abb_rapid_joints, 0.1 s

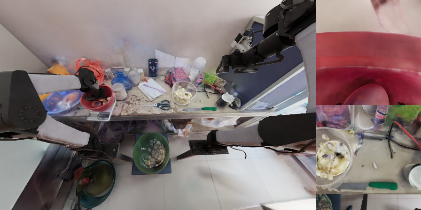R joints -14 76 100 -83 -6 -11, 279 -354 313, 51 0 -86, -1 -100 -1, 92. L joints 8 88 52 -28 -4 -9, 339 374 58, 40 13 -91, 31 -95 -1, 53. Camera -85 -1 555, 58 -4 -82, -4 -100 2
T_ROB_R: MoveAbsJ [-13.7,76.4,99.8,-83.3,-6.4,-11.1], vmax, fine, tool0;
T_ROB_R: g_MoveTo 92.0;
T_ROB_L: MoveAbsJ [8.0,88.1,51.5,-28.3,-4.0,-9.4], vmax, fine, tool0;
T_ROB_L: g_MoveTo 53.3;

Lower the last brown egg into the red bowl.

T_ROB_L: MoveAbsJ [7.7,84.2,54.6,-35.6,-4.0,-9.6], vmax, fine, tool0;
T_ROB_L: g_MoveTo 54.0;
